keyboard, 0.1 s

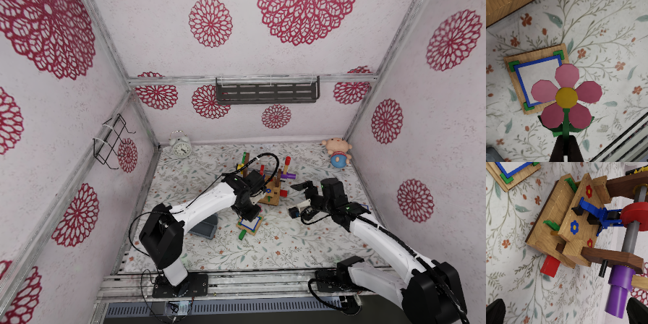R 210 732 418, -55 63 55, -23 -75 62, 96. L 21 760 354, 23 97 4, 73 -14 -67, 4. Camera 891, -1 77 64, 100 1 0

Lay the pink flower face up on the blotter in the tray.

R> d12 f3 w6 k2 e3 l2 L> a5 f13 w1 i1 e2 j1 x4
